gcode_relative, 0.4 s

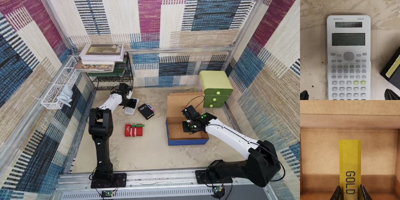R 264 -193 116, 35 0 -94, 1 -100 0, 26. L 506 214 71, 38 -11 -92, -28 -96 0, 94. Camera -109 46 883, 63 0 -78, -3 -100 -3

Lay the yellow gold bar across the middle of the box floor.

T1 G91 G1 X-3.5 Y2.2 Z-39.9 A-0.3 B0.1 C-0.1 S0.0
